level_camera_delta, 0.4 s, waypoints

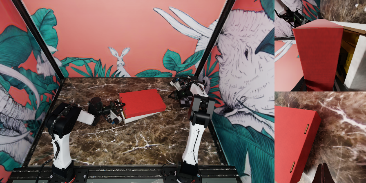R 243 806 623, -67 69 28, 69 44 57, 0. L -88 782 516, 93 16 34, -15 99 -7, 43. Camera 870, 0 77 64, 100 0 0

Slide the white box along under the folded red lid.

L499509499503500502457
